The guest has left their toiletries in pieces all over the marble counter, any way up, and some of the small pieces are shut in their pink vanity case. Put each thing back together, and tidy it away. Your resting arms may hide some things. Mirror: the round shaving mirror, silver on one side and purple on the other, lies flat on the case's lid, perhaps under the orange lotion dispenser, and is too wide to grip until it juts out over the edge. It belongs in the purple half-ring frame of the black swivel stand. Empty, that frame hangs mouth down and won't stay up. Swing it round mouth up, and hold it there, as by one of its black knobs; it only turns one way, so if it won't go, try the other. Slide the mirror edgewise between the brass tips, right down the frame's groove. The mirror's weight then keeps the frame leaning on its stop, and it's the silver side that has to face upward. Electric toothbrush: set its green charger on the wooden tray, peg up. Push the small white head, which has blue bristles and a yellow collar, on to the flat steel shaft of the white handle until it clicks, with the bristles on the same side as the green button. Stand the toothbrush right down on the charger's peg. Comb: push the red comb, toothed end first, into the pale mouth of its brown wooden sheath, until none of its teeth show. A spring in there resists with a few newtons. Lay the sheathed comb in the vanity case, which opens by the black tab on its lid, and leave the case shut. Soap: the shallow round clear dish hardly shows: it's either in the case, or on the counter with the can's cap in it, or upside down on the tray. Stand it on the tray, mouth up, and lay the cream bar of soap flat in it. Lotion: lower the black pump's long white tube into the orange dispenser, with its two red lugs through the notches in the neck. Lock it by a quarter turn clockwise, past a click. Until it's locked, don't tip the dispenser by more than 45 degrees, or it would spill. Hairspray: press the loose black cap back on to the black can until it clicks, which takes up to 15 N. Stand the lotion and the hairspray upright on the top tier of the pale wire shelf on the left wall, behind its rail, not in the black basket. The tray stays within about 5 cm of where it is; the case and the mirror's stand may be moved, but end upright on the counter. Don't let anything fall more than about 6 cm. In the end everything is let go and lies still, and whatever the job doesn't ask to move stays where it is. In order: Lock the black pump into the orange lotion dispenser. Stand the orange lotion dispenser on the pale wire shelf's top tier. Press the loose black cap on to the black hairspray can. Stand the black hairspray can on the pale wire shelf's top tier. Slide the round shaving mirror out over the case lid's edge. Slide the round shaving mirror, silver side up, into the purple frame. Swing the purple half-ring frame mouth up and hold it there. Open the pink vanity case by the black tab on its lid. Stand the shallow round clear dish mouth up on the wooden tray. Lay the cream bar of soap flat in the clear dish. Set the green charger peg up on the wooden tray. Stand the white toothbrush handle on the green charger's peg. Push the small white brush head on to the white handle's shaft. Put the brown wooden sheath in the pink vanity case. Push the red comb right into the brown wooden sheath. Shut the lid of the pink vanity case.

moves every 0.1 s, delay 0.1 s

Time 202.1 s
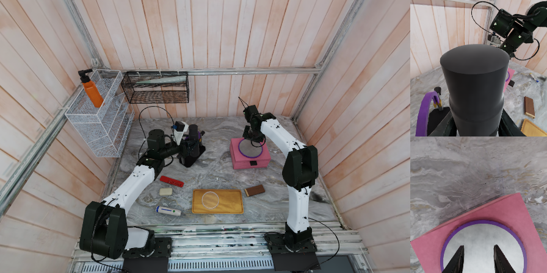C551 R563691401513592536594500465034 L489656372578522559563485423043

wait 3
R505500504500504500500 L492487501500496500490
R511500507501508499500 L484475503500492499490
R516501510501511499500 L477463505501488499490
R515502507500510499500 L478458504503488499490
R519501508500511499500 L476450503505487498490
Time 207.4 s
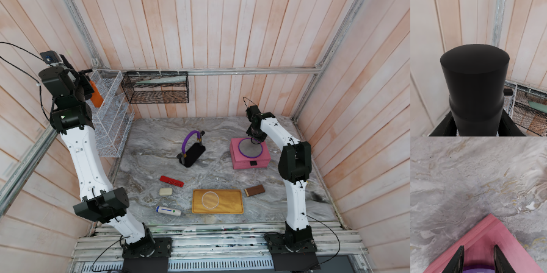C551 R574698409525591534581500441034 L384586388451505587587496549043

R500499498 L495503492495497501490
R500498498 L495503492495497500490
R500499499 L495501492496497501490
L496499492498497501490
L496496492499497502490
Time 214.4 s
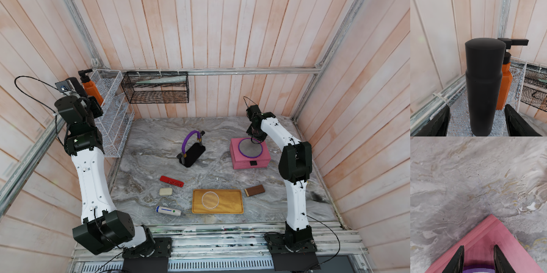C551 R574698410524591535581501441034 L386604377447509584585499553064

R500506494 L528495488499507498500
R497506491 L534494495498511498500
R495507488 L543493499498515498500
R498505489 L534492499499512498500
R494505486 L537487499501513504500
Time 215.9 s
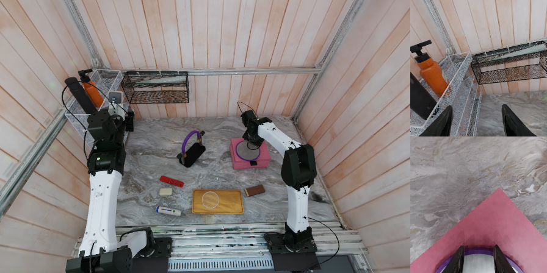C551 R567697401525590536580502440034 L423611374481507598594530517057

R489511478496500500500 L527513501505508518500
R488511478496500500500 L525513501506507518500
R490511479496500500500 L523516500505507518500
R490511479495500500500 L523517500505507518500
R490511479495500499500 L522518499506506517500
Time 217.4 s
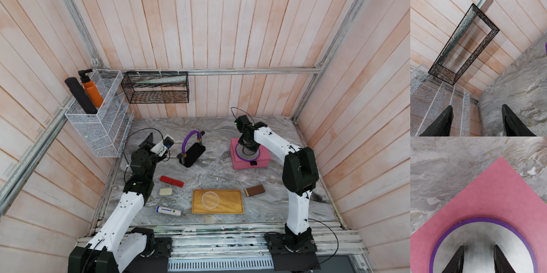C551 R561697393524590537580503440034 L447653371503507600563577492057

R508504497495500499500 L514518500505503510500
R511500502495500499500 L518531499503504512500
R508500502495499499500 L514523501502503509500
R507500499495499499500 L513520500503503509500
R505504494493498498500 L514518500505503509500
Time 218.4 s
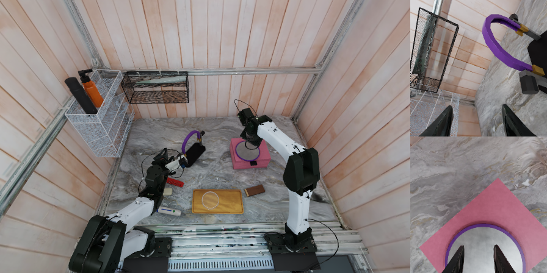C551 R563687396524589539580505440034 L456678368510512599540591485057

R503508494492499499500 L513521498503503507500
R503511494492499499500 L510511499505502505500
R503515493492499498500 L509505500507502504500
R502516493492499498500 L510508500505502504500
R501516494492499498500 L508506500504502503500
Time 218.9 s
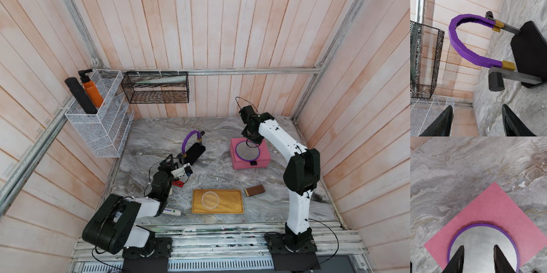C551 R563684396524589539580505440034 L460690367512516598529594481057

R501516495492499499500 L507502500505501501500
R501517496493498499500 L506501500505501501500
R501520495492498498500 L507504500503501501500
R501521495492499498500 L506503500503501501500
R501521495492499499500 L506501500503501500500
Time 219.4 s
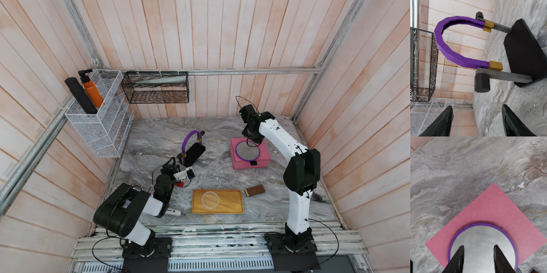C551 R563683396524589539580505440034 L462694366512515598524595482057

R501520495492499499500 L506503500
R500520495493499499500 L506504499502501501500
R500519495493499499500 L505503500
R500520495493499499500 L504501500
R500519495493499499500 L503499500
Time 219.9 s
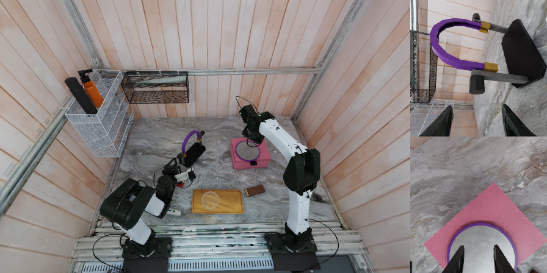C551 R564683396524589539580504440034 L463696366513514598522596483057

R500520495493499499500 L503499500
R500519495493499499500 L503501500
R500520495493499499500 L503501500
R500520495493499499500 L504501500
R500519495493499499500 L503502500
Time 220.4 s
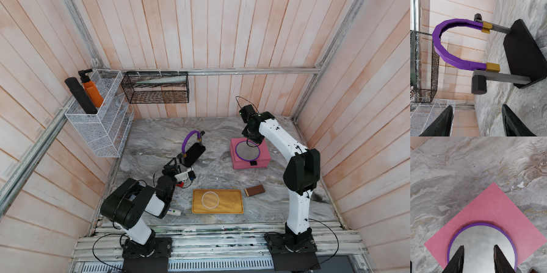C551 R564683396524589538580504440034 L462695366512513598522596484057

R500520495493499499500 L503502500
R500520495493499499500 L504502500
R500520495493499499500 L504502500
R500519495493499499500 L504502500
R500519495493499499500 L504502500
R500518495493499499500 L504502500
R501516495494499499500 L503501500
R501515495494499499500 L502499500
R501515496494499499500 L502500500
R501515496494499499500 L502500500
R501515496494499499500 L502500500
R501514496494499499500 L502500500
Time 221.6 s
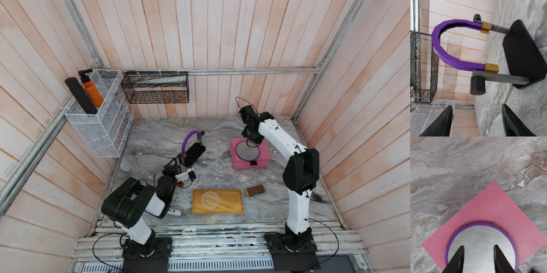C551 R563684396524590537580503440034 L463696366513513598522596484057

R501514496495499499500 L502500500
R501512496496500499500 L502500500
R500508497497500499500
R500508497497500499500 L502500500
R500508497497500499500
R500508497497500499500
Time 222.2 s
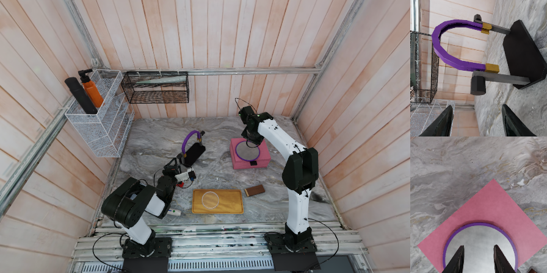C551 R564686395525590536580502440034 L463695366513513598522596484057

R500508497497500499500
R500507497
R501505498
R501502499
R500501499
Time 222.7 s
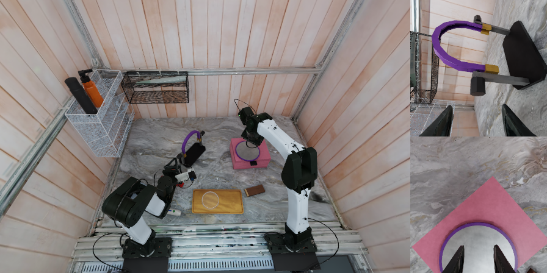C551 R564687395525591534580500440034 L463695366513513598522596484057

hold
R505507511499497500500
R511512523499495500500
R514517531500494500500
R515517536501493501500
R507515526503493501500
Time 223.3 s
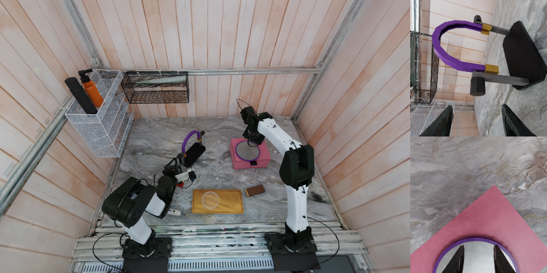C551 R568693400526592531582496442034 L463696366513513598522596484057

R498513518504494502500
R494511509504496502500
R493513505503497502500
R494508505503498502500
R494505504503498501500
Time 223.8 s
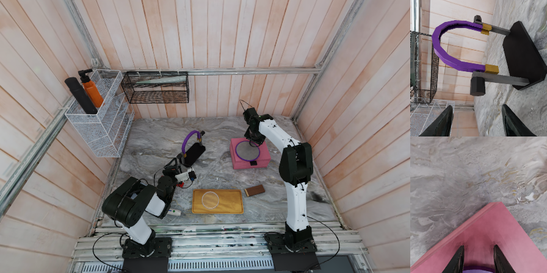C551 R570698404524591533583498445034 L463696366513513598522596484057

R491506495501498501500
R487507487499497501500
R484507481498497501500
R481508476497497502500
R479508472495497502500
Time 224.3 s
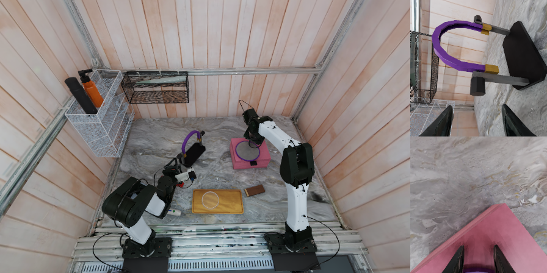C551 R569698404525590537584500445034 L463696366513513598522596484057

R480508471495498502500
R482509471494498502500
R482509469494498502500
R482509468494498503500
R482509467493499502500
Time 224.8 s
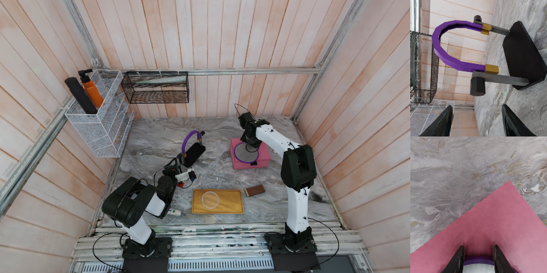C551 R564698399524589538584500446034 L463696366513513598522596484057

R486509473493499502500
R490509478494499502500
R493509481494499502500
R494509482494499502500
R498501489495499502500
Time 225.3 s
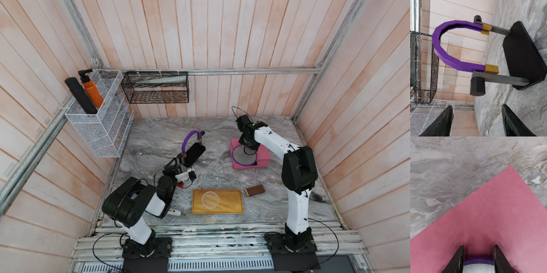C551 R562698396524589538584500446034 L463696366513513598522596484057

R503493496496500501500
R503485496496500501500
R503477499
R502477500
R504480500
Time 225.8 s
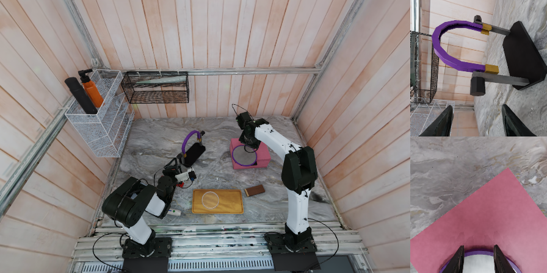C551 R561693395523590536585500447034 L463696366513513598522596484057

R504487499
R503491498
R502495498
R501498499
hold
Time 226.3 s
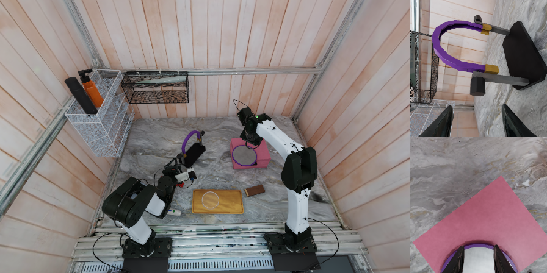C551 R562688395523591535584499446034 L463696366513513598522596484057

hold
R500498501
R500498502
R500498502
R500498502
R500498501
R500498501
R500498501
R500498501
R500498501
R499482497509502502500
R497466493517503502500
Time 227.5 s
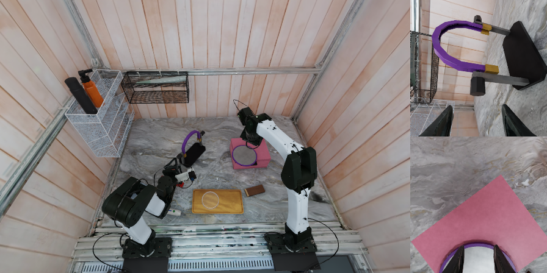C551 R562688395523591534585498447034 L463696366513513598522596484057

R495452488525505504500
R492435488532507505500
R486432489536508507500
R484438490535509508500
R483450487533510509500
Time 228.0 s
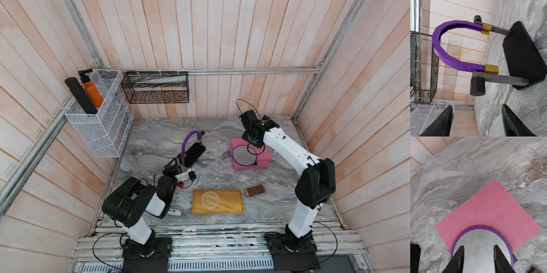C551 R560675388520582554583515446034 L463696366513513598522596484057

R481455486533511510500
R478459482533511513500
R476459481534511515500
R475462479534511517500
R475465478533512519500
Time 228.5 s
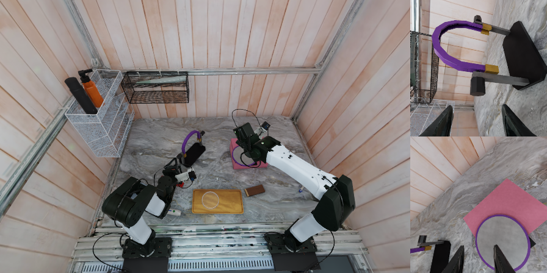C551 R549665378516564575577539450034 L463696366513513598522596484057

R485470486526511516500
R485475485525511518500
R483479481525511519500
R486482481522509517500
R482485478522508519500
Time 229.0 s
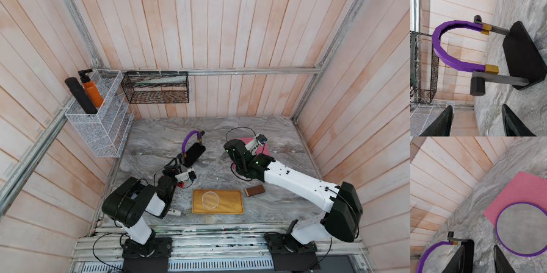C551 R539663369512547588567561458034 L463696366513513598522596484057

R484487478523509522500
R489488480520509519500
R486493478520508522500
R487497479520509524500
R490502481517508521500
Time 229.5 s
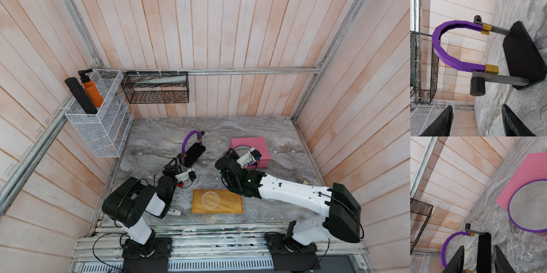C551 R530665360508532594554578469034 L463696366513513598522596484057

R493510481516508522505
R496517482516509524505
R499518483514508522500
R506521488512507523500
R514521493512507524500
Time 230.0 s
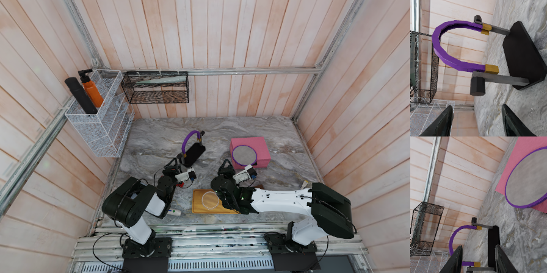C551 R526675353507521598537590478038 L463696366513513598522596484057

R519526494511507525500
R514517495509505520500
R519512500508505519500
R526510504508505519500
R532518506506504517500
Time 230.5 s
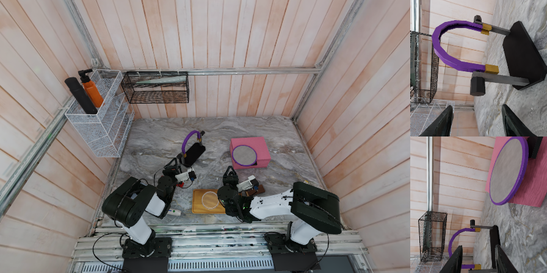C551 R531687351508515599519597483038 L463696366513513598522596484057

R527516506505503514500
R520508506505501514500
R516504506505499513500
R517504505504499511500
R514503504503499509500
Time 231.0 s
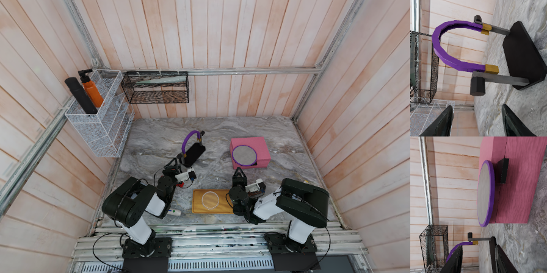C551 R542695354511514598509598485038 L463696366513513598522596484057

R509501502503498508500
R507500501503498507500
R508502501502499506500
R509501501502499505500
R508500500502499505500
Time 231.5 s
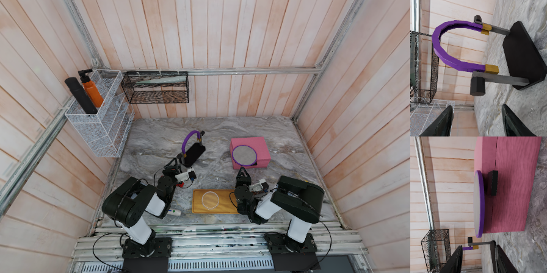C551 R546697356511514598504599486038 L463696366513513598522596484057

R508501500502499504500
R507502500502499504500
R506501500502499504500
R504498499501499504500
R503496498502499503500
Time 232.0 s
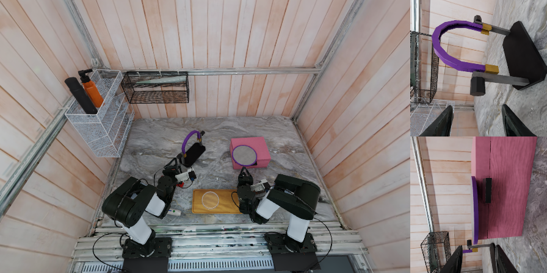C551 R548699357511514598502599486038 L463696366513513598522596484057

R502496497502499503500
R503496497502499503500
R503496497
R503496497
R503496498
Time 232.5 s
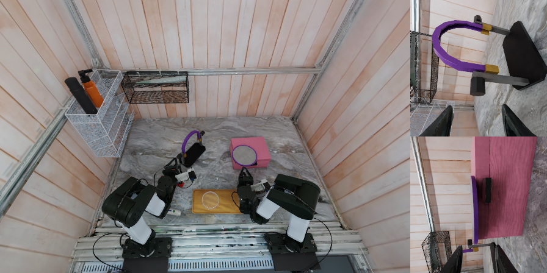C551 R548699357510514599501599486038 L463696366513513598522596484057

R503496498
R503496498
R503496497
R503496497
R503496497
R503496497
R503496497
R502496498
R500496499
R500496500
R500497500
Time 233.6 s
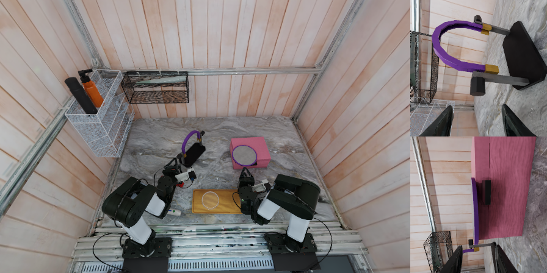C551 R549699356509513599500599487038 L463696366513513598522596484057

R500498500
R500498500
R500498500
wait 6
R501498509 L502501509
R503499516 L503502516
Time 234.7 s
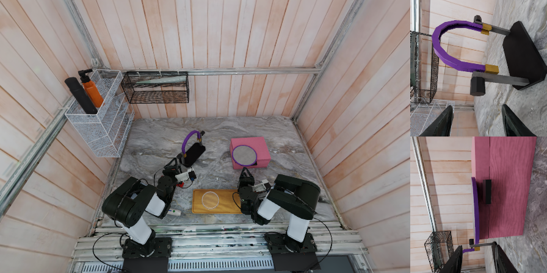C551 R549699357509513599500599487038 L463696366513513598522596484057

R503499520 L503503520
R498500519 L503503517
R495502516 L501503514
R495504513 L500502511
R496504511 L500503509
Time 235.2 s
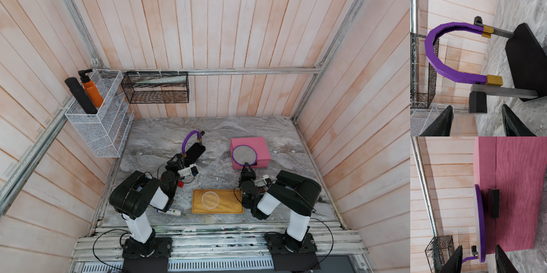C551 R551698363510512599498599488038 L465696373513512598523596485057

R496505511 L499503508
R496505511 L500504509
R496504511 L499504509
R496503509 L499504507
R496503506 L499504503
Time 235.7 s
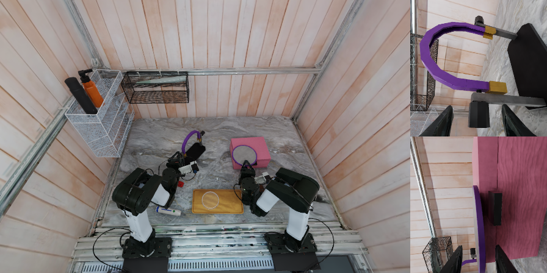C551 R552698366510513599498599487038 L466696377513512598523596485057

R496503504 L499503501
R496503503 L498503501
R497503503 L498503501
R497503503 L498502501
R497503503 L498502501
R497503503 L498502501
R497503503 L498502501
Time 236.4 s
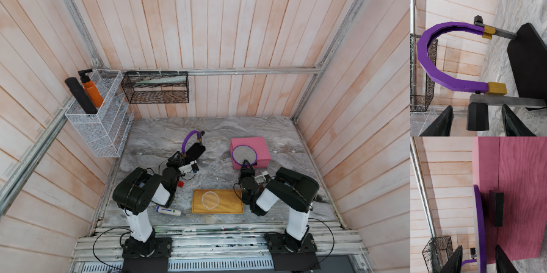C551 R551698367509513599498599487038 L466697377513512598523596485057

R498502502 L498502501
L499502500
hold
hold
hold
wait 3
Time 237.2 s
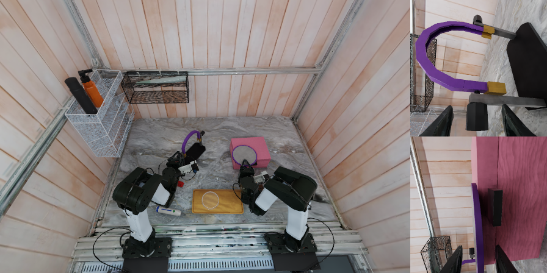C551 R551699368509513599499599487038 L466697377513513598523596484057

hold
hold
hold
R500500500500501500462 L499500500499500500460
R500500500500501500462 L499500500499500500460
R500500500500501500483 L500500500500500500463
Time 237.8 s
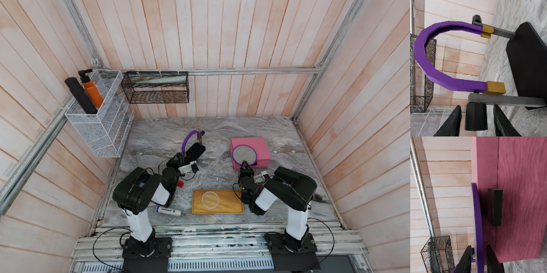C551 R550698368509512599498599488012 L466697377514513598522596484030

R501507498497500497495 L500501499499500500478
R502508497497500497495 L500501499499500500478
R502508497497500497495 L500501499499500500478
R502496497497500497495 L500501500495500494490
R502487497497500497495 L500501500492500490490
R502480497497500497495 L499502500490500487490
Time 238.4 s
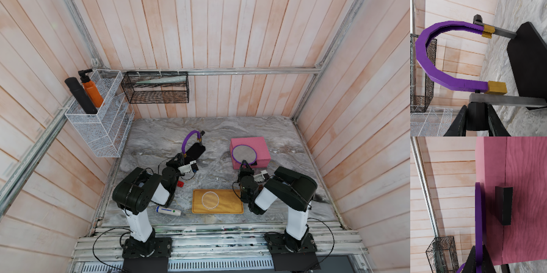C551 R550696368509511599497599490006 L465697377514514598524596483023

R502484497498500498495 L499502500491500490490
R501484498 L500502500491500490490
R500485499 L500502499491500489490
R500481499 L499502499491500489490
R499478500 L499502499491500490490
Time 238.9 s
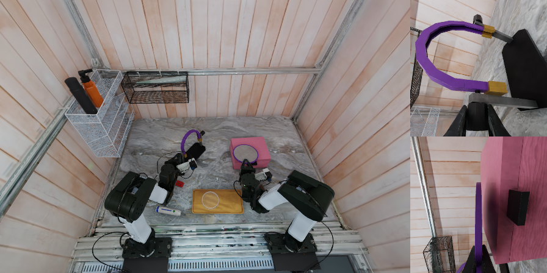C551 R551692367510514599501599486006 L465697377516521596535590475023

R499478501 L499502499492500491490
R499482501 L500502499494499493490
R499482501 L500502499494499493490
R499481500502500502495 L500502499493499492490
R498478501503500503495 L500502499492500490490
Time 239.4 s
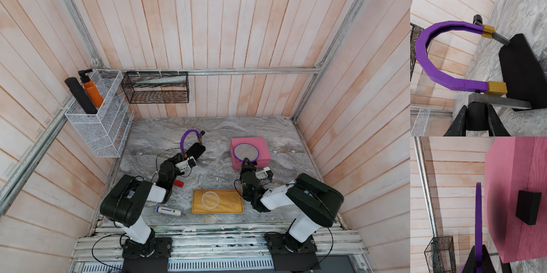C551 R551690367510515598502599485006 L465697377518525595542585469023

R498479501503500503495 L500502499493500492490
R498483501503500503495 L500502499493499492490
R499486500503501503495 L500502499493499492490
R499487500503501503495 L500502499493499492490
R499486501503501504495 L500502499494499493490
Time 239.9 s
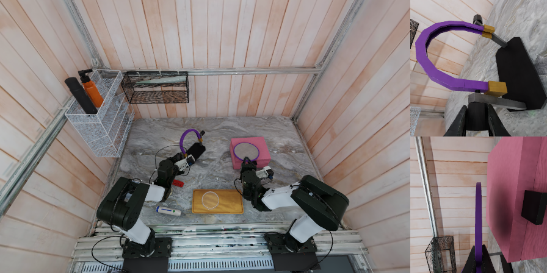C551 R551688367510515598503599484006 L465697377521529593548580464023

R500485501504501504495 L500502499495499495490
R500485501504501504495 L500502499496499496490
R499484501504501504495 L500502499497499497490
R499484501504501504495 L500502499497499497490
R499484501504501504495 L500501499497499497490
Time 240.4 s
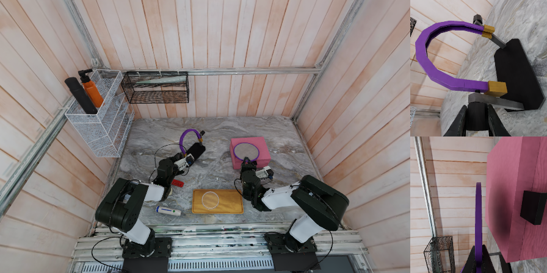C551 R551688367510516598503599484006 L465697378521531593551578463023

R500484501504501504495 L500502499497499497490
R500484501504501504495 L500502499497499497490
R500486501504501504495 L499502499498499497490
R500489500503501503495 L500502499498499497490
R500490500503501503495 L500502499498499497490
R500490500503501503495 L499501499498499497490
R500490500503501503495 L500502499497499497490
R500490500503501503495 L500502499497499497490
R500489500503501503495 L500501499498499497490
R500490501503501503495 L500501499498499497490
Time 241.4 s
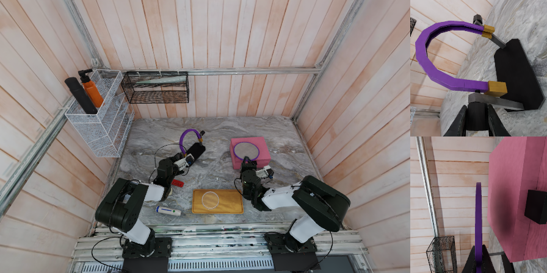C551 R551687368510515598502599485006 L465697378521531593551578463023

R500491500503501503495 L500502499498499497490
R501494500502501502495 L499502499497499497490
R501494500 L500501499498499497490
R501494500 L500501499498499497490
R501494500 L500502499497499497490
R501494500 L499502499497499497490
R501494500 L500502499498499498490
R501495500 L500502499498499497490
R500496500 L499502499498499497490
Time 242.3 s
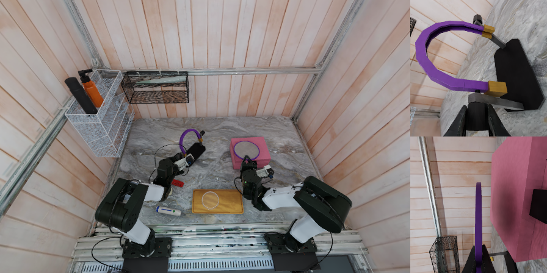C551 R551685368510514599501599486006 L465697378521531593551578463023

R500497500 L500502499497499497490
R500497500 L500501499498499497490
R499498500 L500501499498499497490
R499498500 L500502499498499497490
L499502499497499498490
R499498500 L500502499498499497490
R499498500 L500502499498499497490
L499502499498499498490
L500501499498499497490
L500501499498499497490
R486493503497494497495 L500502499493499491490
R473488506492489493495 L500501499488500484490
R462485508488484489495 L500502500484500479490
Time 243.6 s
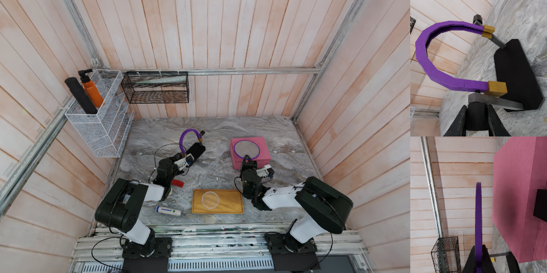C551 R550683368510513599500599487006 L465697378522532592552576461023

R457492506483480484495 L501502499482500476490
R457505504479478480495 L501502498481499475490
R457513502476477478495 L502502498481499474490
R457513501475476479495 L502502497480499474490
R457511499476476481495 L502502497480499473490
